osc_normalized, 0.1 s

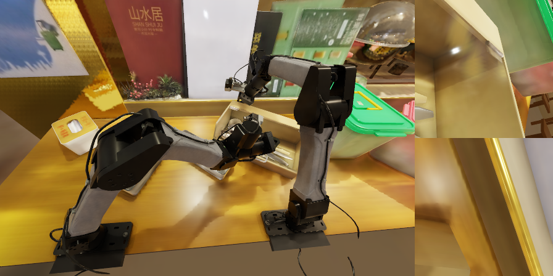R 510 -221 124, 37 27 -89, 90 -34 27, 0. L 230 -292 148, 31 -93 -19, -40 -31 86, 0. Camera -76 -3 543, 65 -7 -76, -8 -100 3

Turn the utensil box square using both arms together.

[0.006, 0.009, 0.002, 0.001, 0.006, 0.036, 1.00, 0.011, -0.005, -0.016, 0.010, 0.003, 0.015, 1.00]
